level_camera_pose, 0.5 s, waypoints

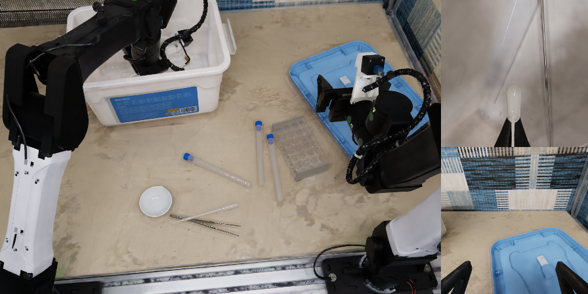R 256 588 513, -13 12 98, 99 3 13, 94. L -183 658 607, -22 91 36, 51 42 -75, 4. Camera 714, 0 86 51, 100 0 0
R564647378487512598599503513094 L454664402478591536551542425004

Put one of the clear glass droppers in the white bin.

L454673403478591534551541424000
